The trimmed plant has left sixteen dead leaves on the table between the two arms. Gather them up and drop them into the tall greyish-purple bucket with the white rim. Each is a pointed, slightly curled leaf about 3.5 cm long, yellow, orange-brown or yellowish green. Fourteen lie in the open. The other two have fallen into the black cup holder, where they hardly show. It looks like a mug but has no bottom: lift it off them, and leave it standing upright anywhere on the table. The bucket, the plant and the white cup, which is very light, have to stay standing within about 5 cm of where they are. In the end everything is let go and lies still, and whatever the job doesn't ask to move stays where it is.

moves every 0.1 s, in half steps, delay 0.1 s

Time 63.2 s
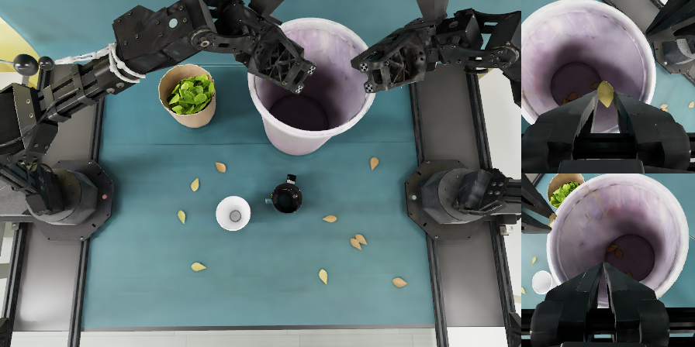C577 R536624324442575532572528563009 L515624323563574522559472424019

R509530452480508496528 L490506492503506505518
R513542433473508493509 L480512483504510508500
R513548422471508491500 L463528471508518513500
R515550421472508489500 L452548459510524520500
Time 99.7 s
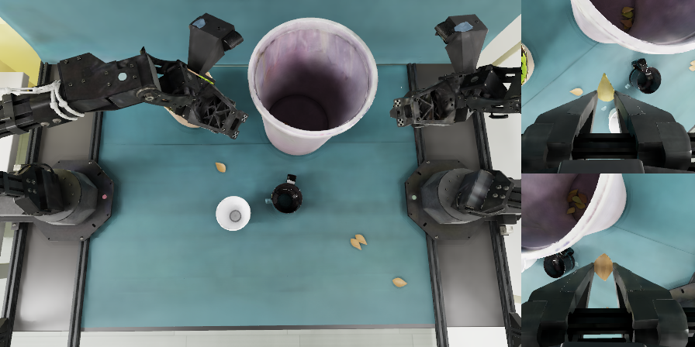C577 R558642313458587524587532538017 L488644311545588515574473439015

R404412544528470517490 L594410560521512475490
R416428538525476514490 L584420552518510478490
R434442529521482513490 L566430542516508482490
R450454519518486510490 L551442531513508485490
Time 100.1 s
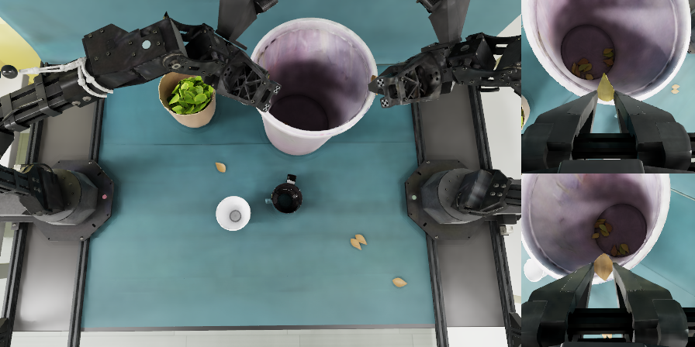C577 R545632320449581529579531553017 L502633319554582520567472432015

R465466512513490506490 L531454521510506489490
R470470507510490508490 L524460518508504490490
R472470508510490508490 L522460518508504490490
R474468508510492508490 L522460518508504490490
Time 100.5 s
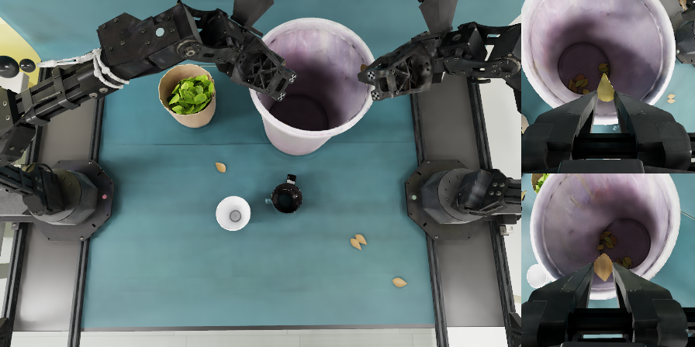C577 R540629322446578531576529558017 L507630322557579521564472429015

R477472507508494507490 L521462513508504490490
R480474504506494506490 L517462512506502489490
R480472504506494506490 L515466511505502491490
R480472504508494507490 L513466513507502492490
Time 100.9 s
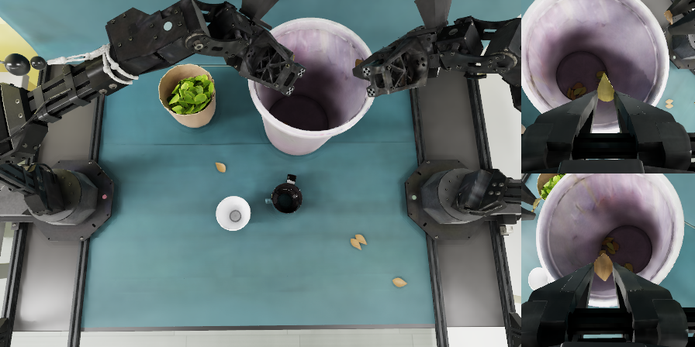C577 R538628323445577531575529560017 L511628324559578522563472427015

R479472506508494507490 L512466508507504492490
R479472506508492507490 L510464509507504492490
R484476503506494506490 L508468509505502491490
R487478500504496506490 L504474508504502493490
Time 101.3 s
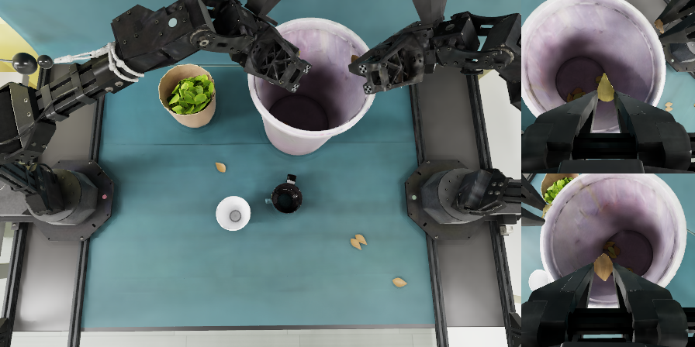C577 R536626324444576532573528562017 L513627324560577522562473426015

R490480499504496506490 L500474506504500493490
R492480498504496506490 L498472506504500493490
R494482500505498504490 L500474506504500493490
R492480499504498506490 L500472506502502492490
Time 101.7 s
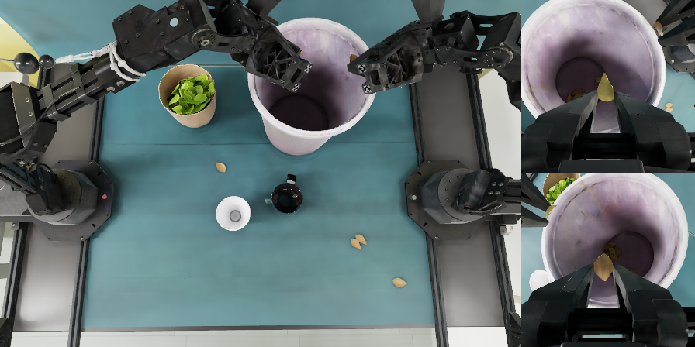C577 R536626324443576532573528563017 L513626325560576523562473426015

R494484498 L499474504502502494490
R496490499 L497482503
R499494497 L498492499
R499496497 L498494499
